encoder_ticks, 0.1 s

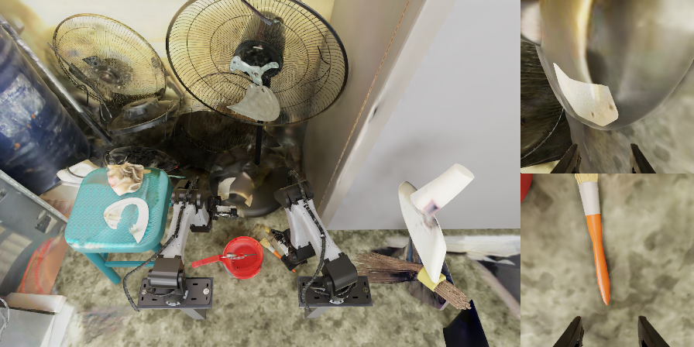R joints 22 182 51 52 0 -16, 195 -151 97, 17 7 -98, 60 -80 5, 45. L joints -3 194 92 61 11 95, 467 173 99, 73 -23 -64, -63 11 -77, 41. Camera -171 0 1386, 52 -2 -85, -1 -100 1
2295,4124,2624,2644,2050,1867,45,2017,4250,3099,2738,2173,3126,41

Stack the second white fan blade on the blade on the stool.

2267,4146,2643,2650,1997,1768,46,2015,4259,3086,2755,2157,3125,42
